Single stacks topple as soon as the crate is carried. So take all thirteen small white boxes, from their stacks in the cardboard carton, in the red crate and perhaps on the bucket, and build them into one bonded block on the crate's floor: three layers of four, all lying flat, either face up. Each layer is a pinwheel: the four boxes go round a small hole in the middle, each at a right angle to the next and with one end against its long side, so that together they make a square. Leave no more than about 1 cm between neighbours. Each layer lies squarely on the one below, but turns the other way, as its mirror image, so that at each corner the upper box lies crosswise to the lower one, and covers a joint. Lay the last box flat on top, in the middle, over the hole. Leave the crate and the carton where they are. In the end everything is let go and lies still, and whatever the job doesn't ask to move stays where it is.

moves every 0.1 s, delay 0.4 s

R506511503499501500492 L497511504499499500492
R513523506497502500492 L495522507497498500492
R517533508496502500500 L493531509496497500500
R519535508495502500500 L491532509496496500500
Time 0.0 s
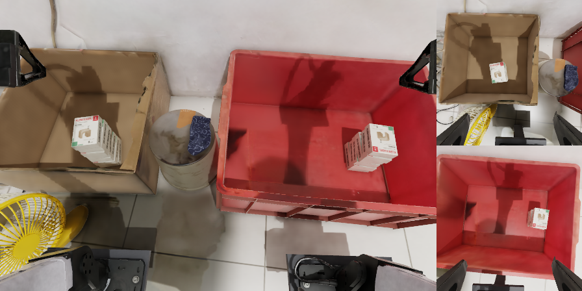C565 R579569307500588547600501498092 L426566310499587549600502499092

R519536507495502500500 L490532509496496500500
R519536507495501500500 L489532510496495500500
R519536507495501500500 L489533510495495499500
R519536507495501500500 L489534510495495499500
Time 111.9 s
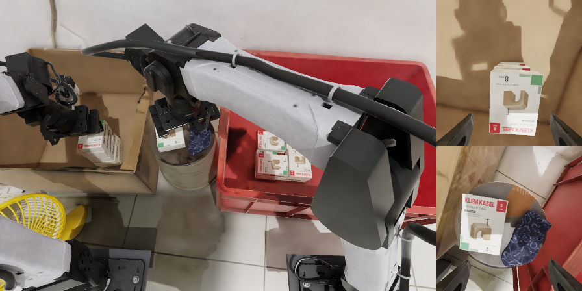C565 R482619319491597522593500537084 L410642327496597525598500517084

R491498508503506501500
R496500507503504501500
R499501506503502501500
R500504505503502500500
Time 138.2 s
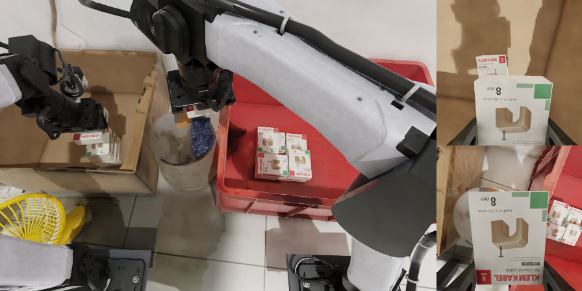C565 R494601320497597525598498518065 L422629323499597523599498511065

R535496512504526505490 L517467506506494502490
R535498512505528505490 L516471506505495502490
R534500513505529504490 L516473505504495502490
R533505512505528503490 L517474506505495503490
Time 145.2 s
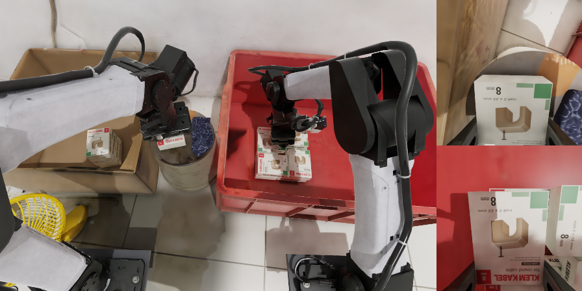C565 R553670337525597500490503401065 L470634322494597523597501523065

hold
R501499501500500500520 L501499501501500499519
R501498502501500500520 L501498502501500499519
R500488508504500500513 L501489503504500498513
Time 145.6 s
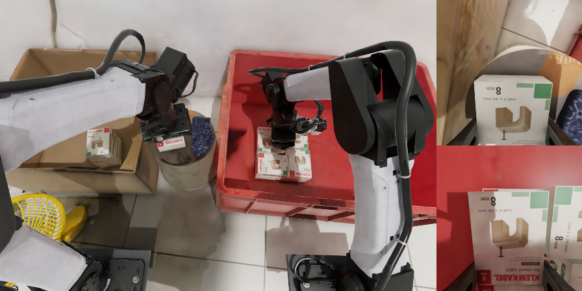C565 R553671336525597499490502401065 L470635321494597522597501524065

R499478513506501500500 L502480504506500497500
R499466513507501500500 L502468504507500497500
R499454515508501501500 L501457503507500497500
R499444515509500501500 L499444503505501497500
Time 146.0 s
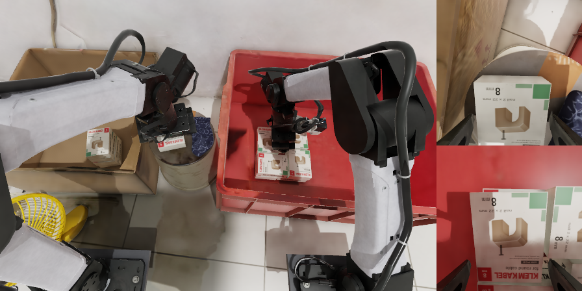C565 R553671336525597499490502400083 L470635322494597523597501524083

R499440516509501501500 L499433507506502497500
R492439512508492500500 L493428511507503496500
R485437511508484500500 L485429510507504496500
R479436511508478500500 L477444510505503497500
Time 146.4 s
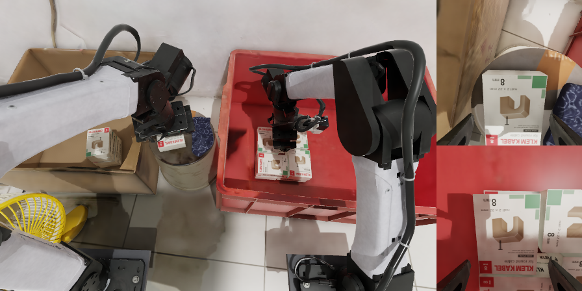C565 R553666335525597499490501400084 L469630320494597523597500524083

R475436509507475500500 L475457509505504497500
R478448509507480500500 L482470507504505497500
R479450509507480500500 L482476505504505498500
R477447507507479500500 L481478505504505498500
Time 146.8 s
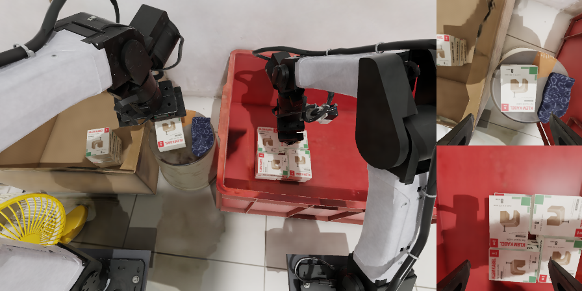C565 R553655335525597501495502400084 L466614320494597524597500523083

R479450508507481500500 L483479504504504498500
R475447509508480501500 L481484504503504498500
R474446506507479500500 L481488504503505498500
R477451505507482501500 L483490503502504498500
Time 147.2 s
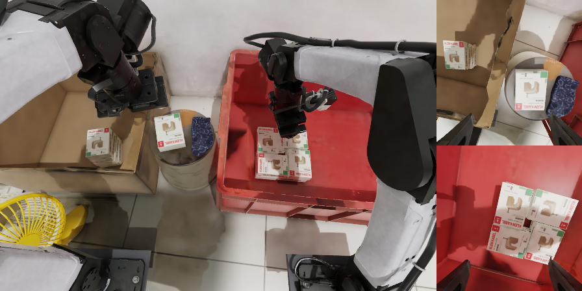C565 R546642333524597506519502402084 L458608322495597524598500522083

R473450505508480501500 L482494502502505498500
R471448503508479501500 L481498502501505499500
R474454503507482501500 L484499501501504499500
R470456503507480502500 L483503501501504499500
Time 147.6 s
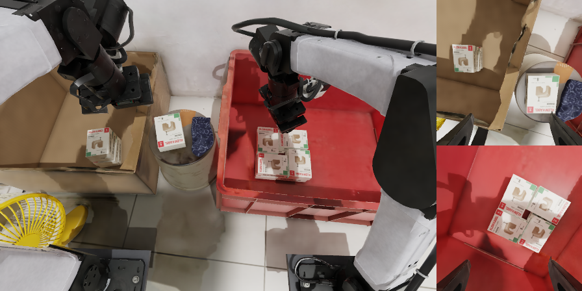C565 R541633332523597509535501406084 L452608323495597523598500521083

R468458501505478501500 L480507502500504499500
R461460498503476501500 L476511501499504499500
R457463498503475501500 L476514501499505499500
R456472498502475501500 L478518501498505498500
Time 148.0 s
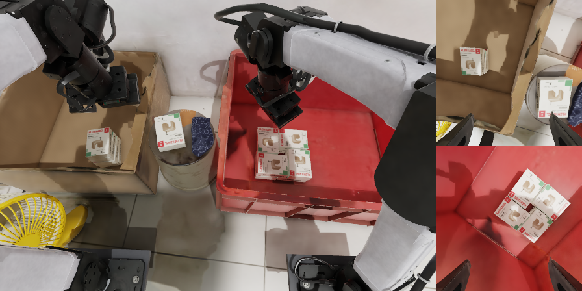C565 R533624331520597514555501416084 L445609324495597523598501520083

R456480496500476500500 L478520500497505498500
R456486495500476500500 L479521501496505498500
R455487495500477501500 L480522500496505498500
R455487494501478502500 L480522501497506498500
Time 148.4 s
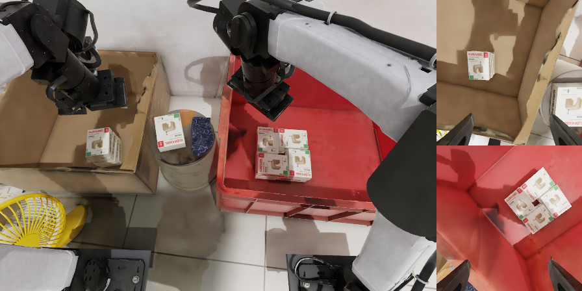C565 R522614329517597519573500432084 L437613325494597523598501519083

R455488494502478502500 L480522500498506498500
R455492492501478501500 L480521501499505498500
R455495492501478501500 L480521500499505498500
R455500492501478501500 L481523500498505498500
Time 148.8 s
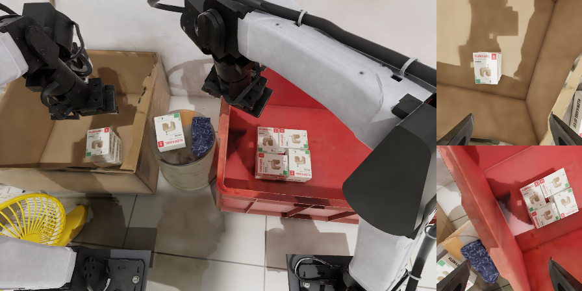C565 R510611327513597521587499451084 L429620326495598519598502518083

R456502492501478501500 L482524500498505498500
R457505492501478501500 L483525500499505498500
R457507492501478502500 L484525500499505498500
R457509493501477502500 L486526499499505498500
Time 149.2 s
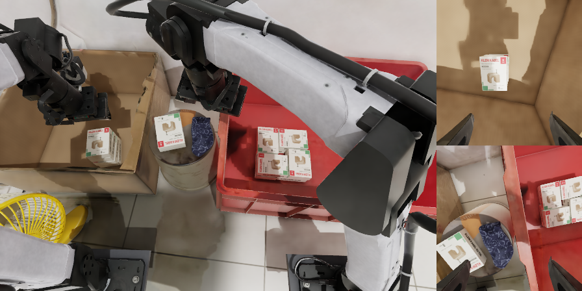C565 R497611325509597523596498471084 L421627326495598518599502516083

R457510493501477502500 L488528499498505498500
R459511493501478502500 L491527498498504498500
R464510493501481503500 L494525498499504498500
R469508494501483503500 L496520498499503498500
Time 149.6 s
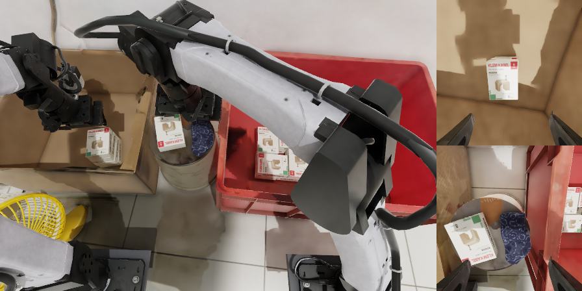C565 R487614322505597524599497490084 L416635327496598518599502514083

R478504496501489503500 L499518498499503497500
R485503498501493503500 L500516499500502497500
R488502498501496503500 L500514499500502497500
R492504497500497502500 L500512498
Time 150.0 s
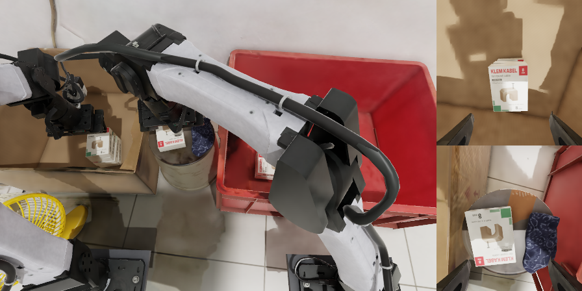C565 R476621320500597524599497513084 L412644327496599516599503511083

R494506495 L500510499
R494505495 L501510499
R494505496 L501510499
R495504496 L501510498
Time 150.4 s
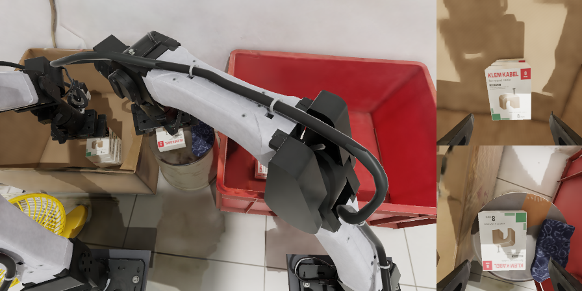C565 R472623320497597525598498520084 L411649327496599516599502510083

R495503495 L501507498
R495501495 L501504499
R494498496
R494497496
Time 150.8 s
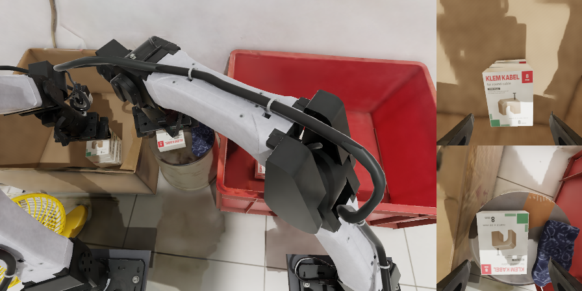C565 R472625320497597524598498520084 L411652327496599516599502510083

R494497497
R494497497
R494497497
R495497497
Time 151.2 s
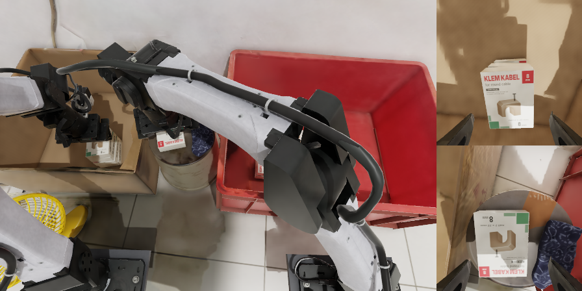C565 R472626320497597524598498520084 L411653326496599516599502510083

R497497499
R498497500
R499497501
R499497501
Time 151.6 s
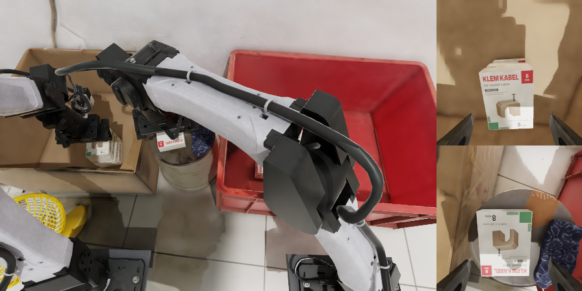C565 R472626319496597524598498521084 L412654326498599516600500509083

R499497501
R499497501
R499497501
R499497501
R500497501
R499497501
R500498501
R499504501 L498506501500497501500
R500510501 L498512502500496501500
R501515500 L498516499499495501500
R506519496499500497500 L499515497498494500500
R506518496499501497500 L499512496498494500500
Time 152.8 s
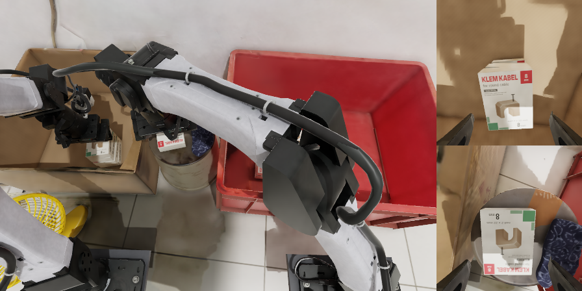C565 R471626319496597524598499522084 L412654327499599516600500509083

R506517496498501497500 L499510497498494501500
R506516496499500497500 L498510497499495501500
R506518496499500497500 L498510496499495501500
R507518495498500496500 L499510495498495501500
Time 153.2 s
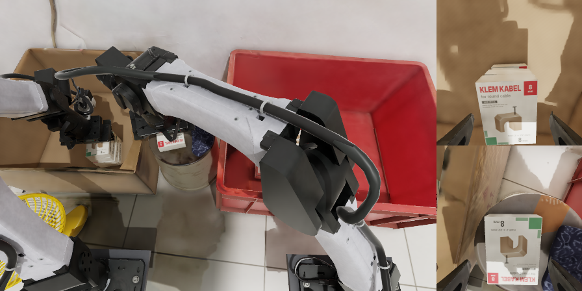C565 R469628320493596526598501522084 L411658328498599517599499512083

R506514496499500497500 L499507495498496501500
R506512496499500497500 L499504496498497501500
R507512496498500497500 L499502496
R507509496498500497500 L499502497
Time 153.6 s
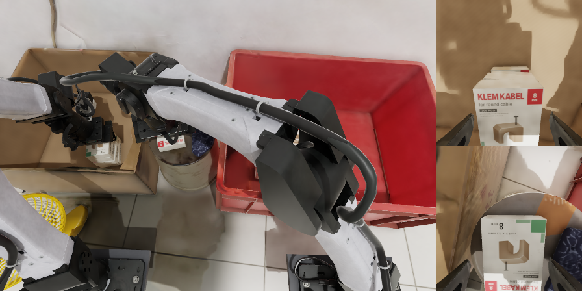C565 R469631320493596526598501522084 L411661328498598518599499515083

R506509496498500497500 L499502497
R506509496499501497500 L499502497
R506508497499501497500 L499501497
R504506498 L499500498
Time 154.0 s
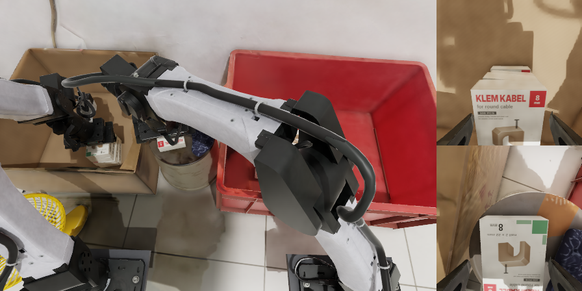C565 R469632320493596526598501522084 L411662328498599517599499517083

R502502500 L500501498
R502502500
R501502499
R501502499
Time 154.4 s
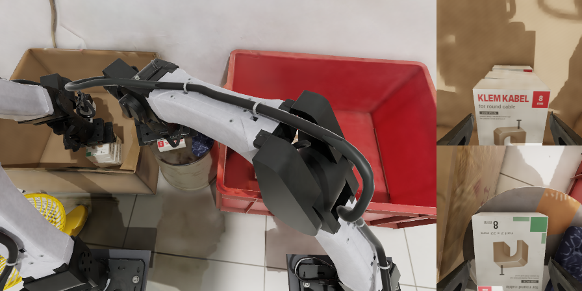C565 R470633319495597524598500522084 L411662328497599516598500518083

hold
hold
hold
hold
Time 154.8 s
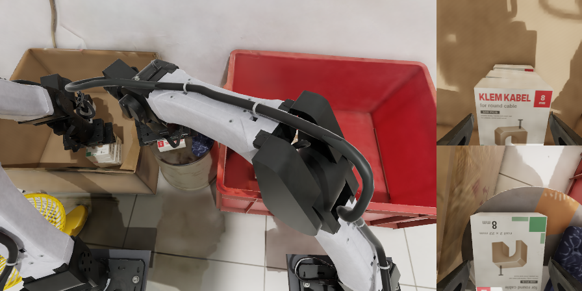C565 R471634319495597525598499522084 L410662327497599516598500519083

R500501500499500500470 L501500500500500500470
R500501500500500500470 L501500500500500500470
R500501500500500500486 L500500500500500500486
R500501501500500500490 L500499500500500500489
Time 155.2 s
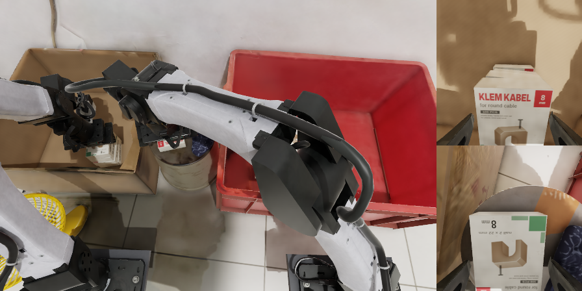C565 R471634319496597525598499521084 L410663327497599516598500519083

R500501501500500500490 L500499500500500500489
R500501501500500500490 L500499500500500500489
R499491502501500502490 L499493504502500501490
R498481502503500503490 L498486507504500501490
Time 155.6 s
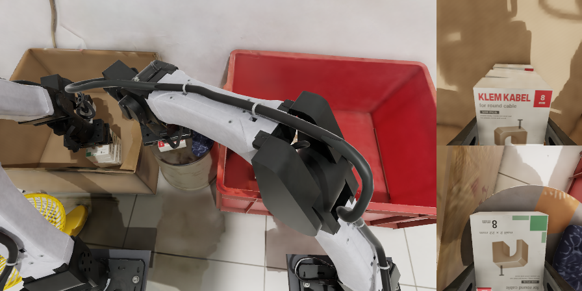C565 R471634319496597525598499521065 L410663327497599516598500519065

R498469502503500504490 L498474507505500501490
R498458502503500504490 L497463508505500502490
R503435502504502505490 L499448509506500502490
R505416504506504507490 L500438513508500502490
R500425507507503509490 L498449518509499502490
R512424508509504510490 L501447522511499503490
R528426504507505508490 L507445517509499502490
R538435502506506507490 L512439515508500502490
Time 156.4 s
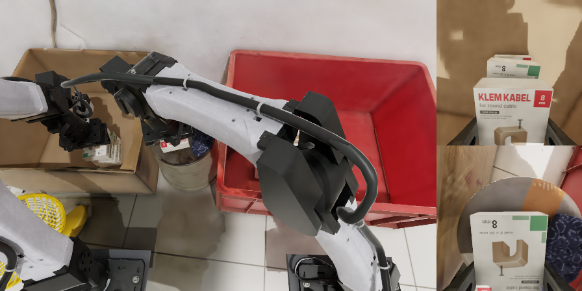C565 R474629317501598521598495521065 L412656324498599512598500519065

R539445504506506507490 L513435519510499502490
R529462502505504505490 L508447520511499503490
R527474501503503504490 L511450516510499502490
R530479499503502503490 L515449511508499502490
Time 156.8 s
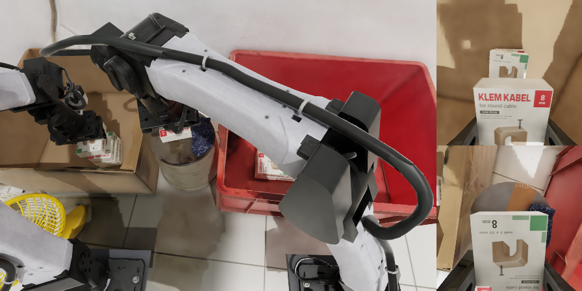C565 R478612316498597524598497518065 L414645323498599512598500520065

R526478501503502503490 L513454512508499502490
R528475501504502504490 L515450515510498502490
R531477499505501504490 L518449512509498501490
R527480499504500504490 L516455511509498501490
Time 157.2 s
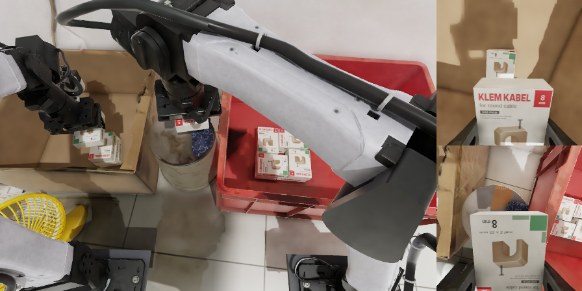C565 R488604316498597525599499513065 L419634323498599513598500520065

R528482500504500504490 L519453512510498501490
R530485500504500504490 L523452509508498501490
R525487499503500503490 L520458509508498501490
R527489499503500504490 L519460511509498501490
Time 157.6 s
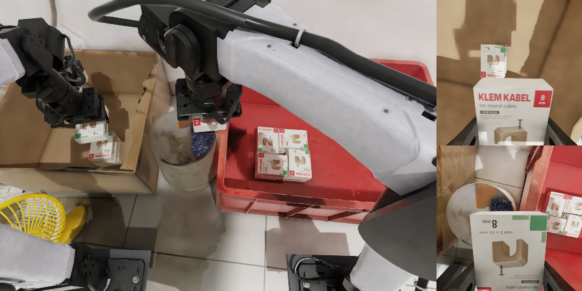C565 R496603316499597526600499509065 L424626323497599512598500520065

R529492499504500504490 L519463508508497501490
R535498497503501504490 L523464507507498500490
R535500498504501504490 L524465507508498500490
R533504498503500504490 L524468507508498500490
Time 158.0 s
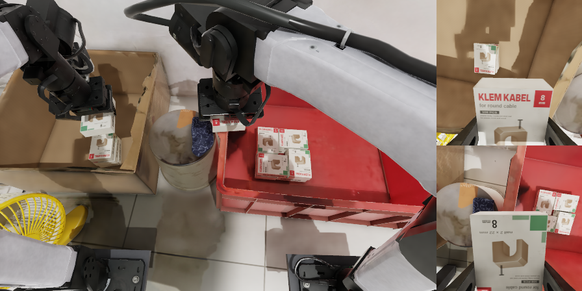C565 R505603315500597526600498506065 L431618323497599513598500520065

R532507497503500503490 L524470507507497500490
R528511498502500503490 L525473506507497500490
R526514498502500502490 L525476507506497500490
R522517499 L526482505505497500490
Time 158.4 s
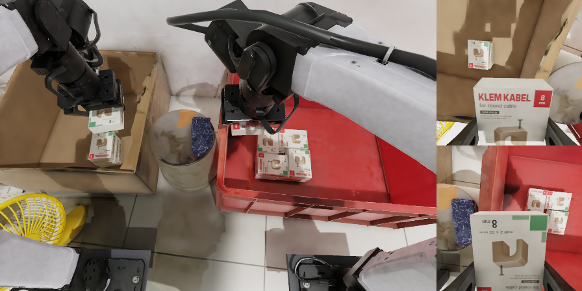C565 R517608315500596528600499501065 L440612323497599512598501520065

R520519498501499502490 L526485506505497499490
R518519499501500502490 L525492506504497500490
R516520499 L525496505503498500490
R514522500502500503490 L524499505503498500490
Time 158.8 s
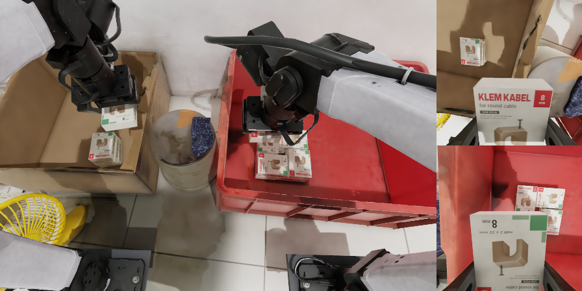C565 R526615315501596528600499498065 L447609323497599512598501521065

R513524499501500502490 L523501505503498500490
R510525500500501502490 L522504506504497500490
R509529500 L521508506505497499490
R507534499499501501490 L519512504504497500490
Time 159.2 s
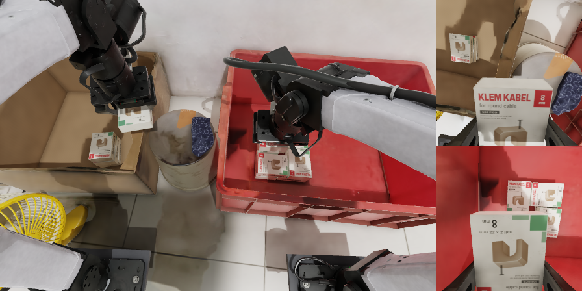C565 R533626314503596527600498495065 L456609322496599512598501521065

R507537497498501501490 L516517500
R505534498 L514519500
R504529499499502501490 L510517500
R503524499 L508514501
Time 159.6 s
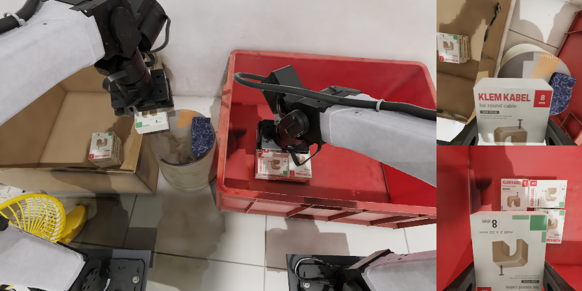C565 R537637314502596528600500492065 L464612322497599514598500522065

R502519500 L505512502
R501514501 L503512502
R501511501 L501511501
R501509502 L501510501
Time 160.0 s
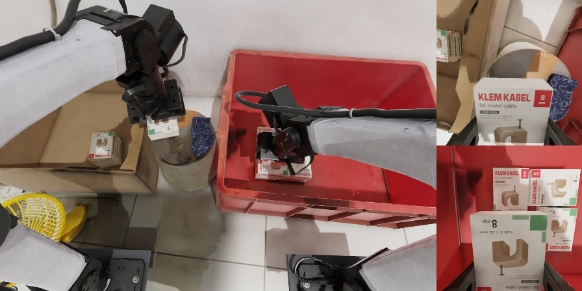C565 R538649313503596527600499491065 L468619322496599514597500523065

R501508501 L501508502
R501508502 L501508502
R501508502 L501508502
R501507502 L501507502
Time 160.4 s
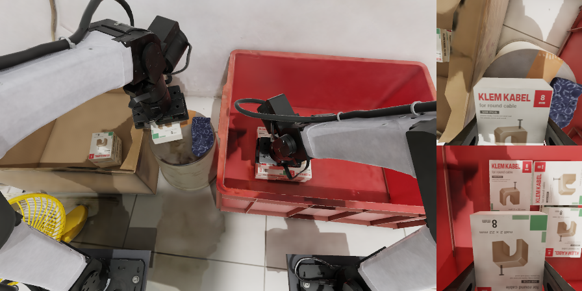C565 R538654313503596527600499491065 L469623322496599514597500524065

R501504501 L501504502
R501501502 L501501502
R500499503 L501499503
R500499503 L501499503
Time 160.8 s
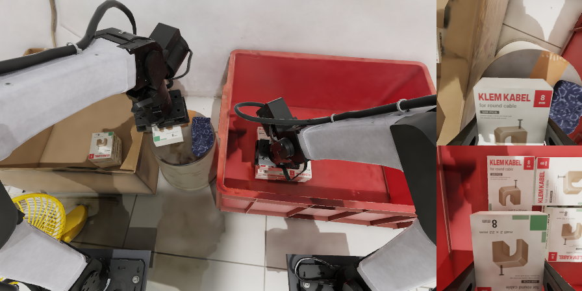C565 R538657313503596527600499491065 L469626322496599514597500524065

R500499503 L501499502
R500499503
R500499502
hold
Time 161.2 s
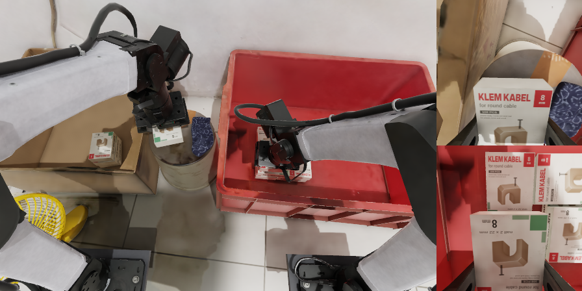C565 R539658312504596526600499491065 L469627322496599514597501524065

hold
hold
hold
R500505501 L501505500
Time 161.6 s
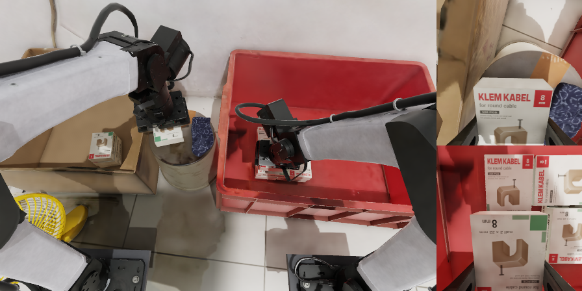C565 R539658313503596527600499490065 L469627322495599515597501524065

R500510501 L501510500
R501514498 L500513498499500499490
R502515495 L499512498
R502512496 L499511498
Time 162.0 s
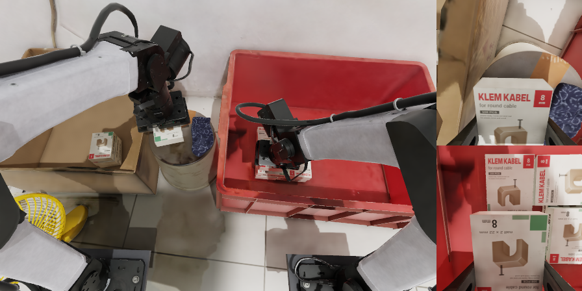C565 R538658313502596527600500490065 L469627322496599516597501524065

R501510498 L500510499
R501510497 L500511498
R501511497 L500511498
R501508497 L500508498
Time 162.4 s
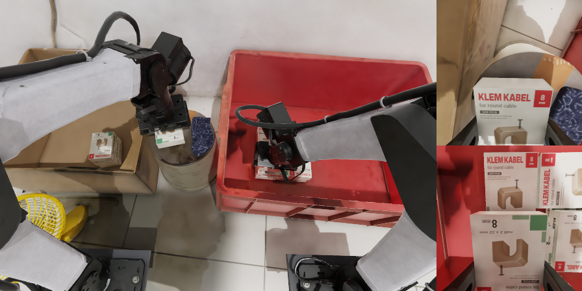C565 R538662314502596528599501490065 L469630322496599516597500524065

R501505497 L500505498
R501502498 L500503499
R501502498 L500502499
R501502498 L500502499
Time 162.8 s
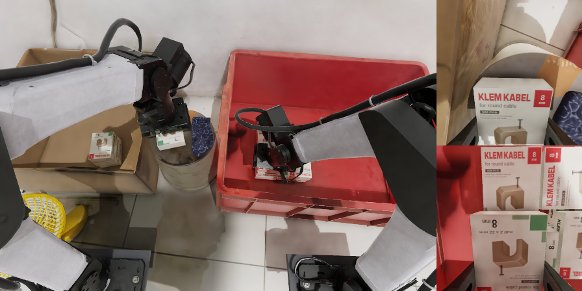C565 R538665314502596528599501490065 L469633322496599516597500524065

R501502498 L500502499
R501501499 L500502499
hold
hold
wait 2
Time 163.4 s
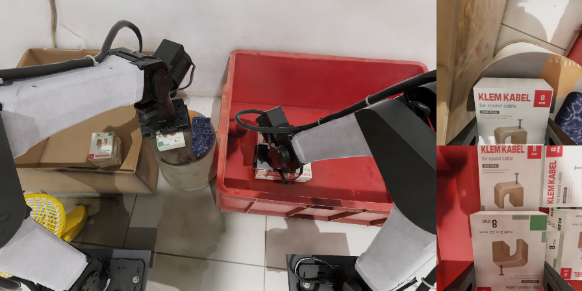C565 R539665313502596527599500490065 L469634322496599516597500524065

hold
hold
hold
R499499501500500500520 L500499501500500500519
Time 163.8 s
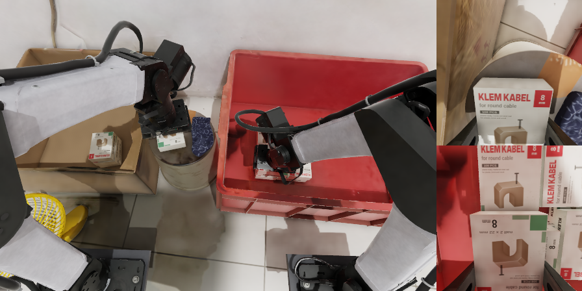C565 R539665313502596527599500490065 L470634322496599515597500524065

R499499502501500500520 L501499502500500500519
R497490507503500501513 L502490504503500499513
R496482511506500502500 L503480506506500498500
R496471512507500502500 L502468506507500497500
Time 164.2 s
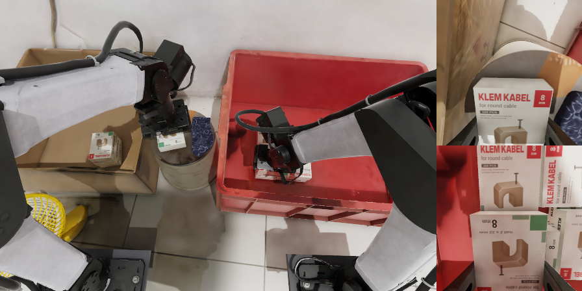C565 R539665313502596527599500490068 L470634322497599515597500524068

R496459512507500503500 L501457506507500497500
R496451510507500502500 L498436505507500497500
R496449511507500502500 L497420509508501497500
R493438513507498502500 L485418512510501497500
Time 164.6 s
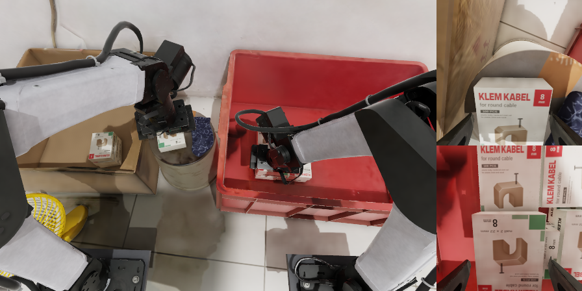C565 R539665313502596527599500490084 L470634322497599515597500524083

R492427513507496502500 L473424513510501497500
R488426515508494503500 L468446510508501498500
R484432515508493503500 L472463509507503499500
R483441511506493503500 L476474506505504499500
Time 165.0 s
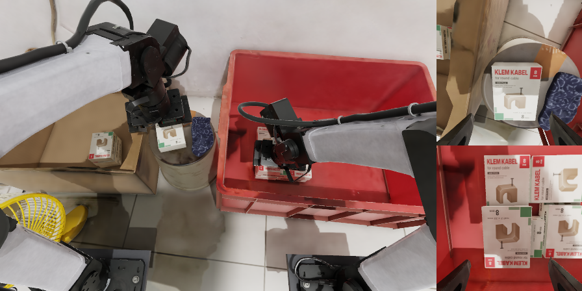C565 R539656312502596527599500490084 L469623320496599513597501524083

R478445508504493502500 L476480505504503499500
R471445508504492502500 L476481506505503499500
R467445509504491503500 L475483505506503499500
R463451509503493502500 L472490504504503500500
